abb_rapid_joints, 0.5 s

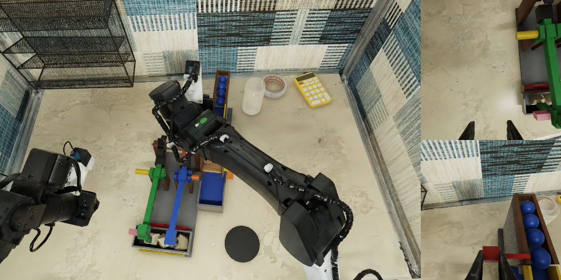R joints 42 117 107 -29 42 31, 484 -27 229, 86 -13 -50, -15 -99 -1, 18. L joints -20 64 64 -69 -2 -4, 228 231 186, 33 -9 -94, -26 -96 0, 36. Camera 19 -46 827, 49 -2 -87, -5 -100 -1
T_ROB_R: MoveAbsJ [41.7,117.4,106.6,-29.5,41.7,30.6], vmax, fine, tool0;
T_ROB_R: g_MoveTo 17.7;
T_ROB_L: MoveAbsJ [-19.6,64.4,63.7,-68.6,-1.5,-4.0], vmax, fine, tool0;
T_ROB_L: g_MoveTo 36.1;

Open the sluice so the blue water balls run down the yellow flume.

T_ROB_R: MoveAbsJ [42.5,118.6,108.5,-29.7,39.7,31.0], vmax, fine, tool0;
T_ROB_R: g_MoveTo 0.0;
T_ROB_L: g_MoveTo 35.7;
